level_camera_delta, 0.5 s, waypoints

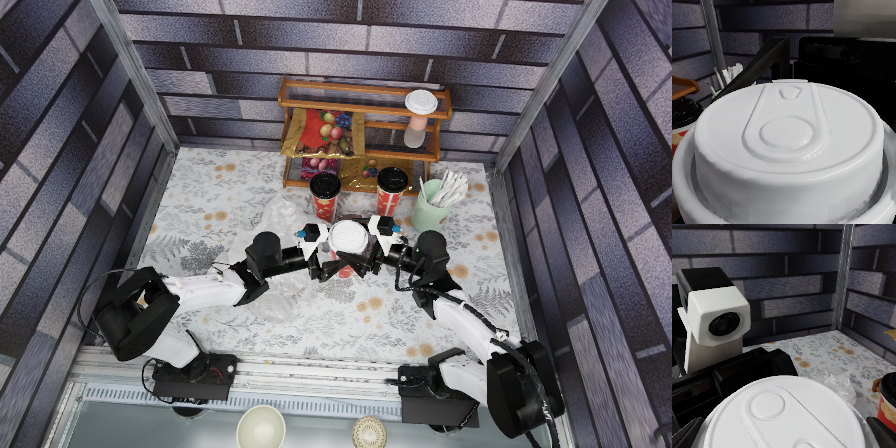R 49 727 412, -92 1 38, 38 1 92, 91. L 31 766 410, 96 3 29, 29 0 -96, 78. Camera 1002, 2 85 53, 100 -2 0

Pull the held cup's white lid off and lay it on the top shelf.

R505464497514501505497 L495528497491500509498
